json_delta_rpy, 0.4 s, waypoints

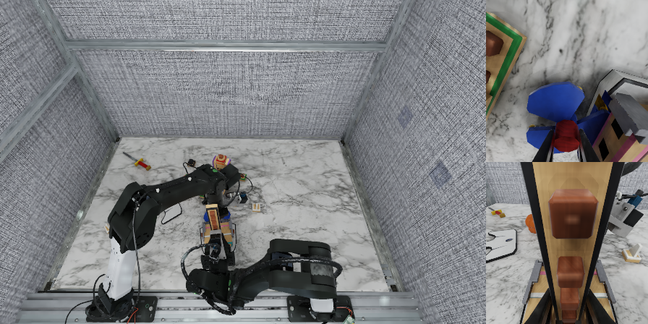R 194 20 87, 97 12 -19, 12 -99 1, 31. L 296 29 45, 0 0 -100, -95 -32 0, 24. Camera -128 -60 869, 64 -1 -77, 0 -100 1

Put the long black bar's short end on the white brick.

{"right": {"position": {"x": 8.0, "y": 2.0, "z": -4.0}, "rotation": {"roll": -1.1, "pitch": 0.6, "yaw": 0.9}, "grip": 0.00}, "left": {"position": {"x": -3.0, "y": -0.8, "z": 0.0}, "rotation": {"roll": 0.1, "pitch": -0.8, "yaw": -0.3}, "grip": 0.00}}
